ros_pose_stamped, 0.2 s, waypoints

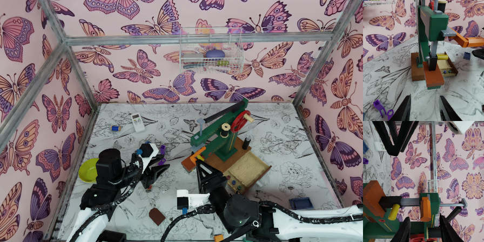R 192 21 294, 89 45 -1, 2 -2 100, 37. L 235 140 250, 51 -82 -25, -85 -53 1, 38. Camera -108 70 880, 64 1 -77, 0 -100 -2
right_pose: {position: {x: 0.1924, y: 0.0215, z: 0.2942}, orientation: {x: 0.381, y: 0.600, z: 0.602, w: 0.362}}
right_gripper: {position: 0.0370}
left_pose: {position: {x: 0.2349, y: 0.1395, z: 0.2496}, orientation: {x: 0.694, y: -0.381, z: 0.532, w: 0.300}}
left_gripper: {position: 0.0380}

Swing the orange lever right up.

right_pose: {position: {x: 0.2003, y: 0.0281, z: 0.2962}, orientation: {x: 0.372, y: 0.604, z: 0.610, w: 0.352}}
right_gripper: {position: 0.0376}
left_pose: {position: {x: 0.2344, y: 0.1392, z: 0.2490}, orientation: {x: 0.695, y: -0.380, z: 0.533, w: 0.298}}
left_gripper: {position: 0.0373}
